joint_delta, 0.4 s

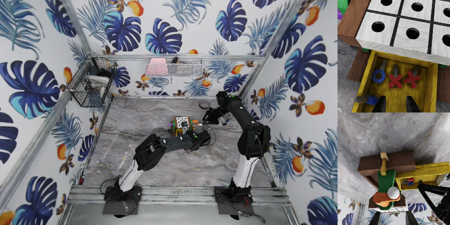R joints 6 113 103 -71 -31 105, 399 -175 158, 6 53 -84, -99 11 0, 29. L joints -61 127 98 -47 -44 -73, 331 -47 79, 69 19 -70, 30 -95 3, 24. Camera -137 54 907, 63 0 -78, 1 -100 0

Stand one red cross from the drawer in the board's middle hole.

R500500500500500500502 L500514507498507508499
